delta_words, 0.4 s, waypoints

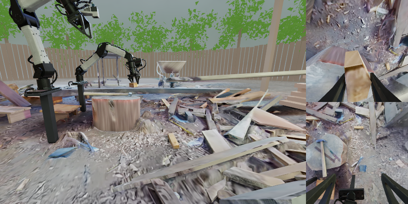R -345 -184 800, 47 88 3, 10 -2 -99, 94. L -164 121 1323, 19 98 -7, 90 -20 -38, 48. Camera 404, 0 22 98, 100 0 0

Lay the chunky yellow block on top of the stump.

R right 0 L left 150 up 2 near 68 tipaway 1 cw 20 tipleft 4 close 43
